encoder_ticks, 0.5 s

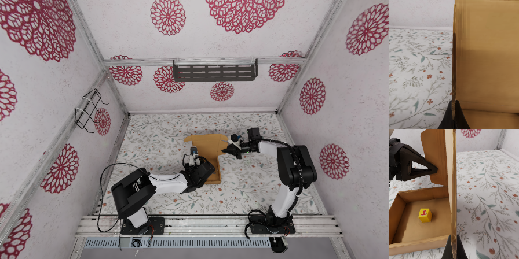R joints 6 107 59 -15 -70 -58, 351 -109 112, 7 95 -32, 100 -8 -4, 2. L joints -58 97 46 6 -57 -39, 310 61 118, 92 10 -37, 10 -99 -1, 2. Camera -126 41 891, 63 1 -78, -1 -100 -2
2114,3270,2724,1874,1256,1391,2,1384,3146,2571,2118,1399,1604,2

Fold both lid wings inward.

2117,3263,2722,1859,1254,1395,0,1385,3139,2568,2115,1385,1609,30
